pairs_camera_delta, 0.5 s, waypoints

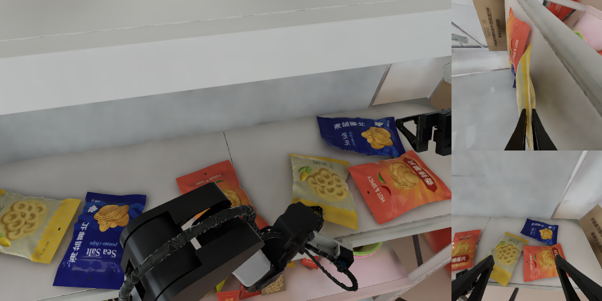R 356 -56 558, -23 -29 93, 97 -20 17, 93. L 206 139 706, 63 -28 72, -26 81 53, 10. Camera 682, 0 -64 -76

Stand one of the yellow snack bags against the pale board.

R: position x=+0 y=+0 z=+0 rotation rx=+0.1 ry=+0.1 rz=+0.0 | L: position x=-12 y=-81 z=-87 rotation rx=-2.3 ry=-0.5 rz=-4.4 grip=-3
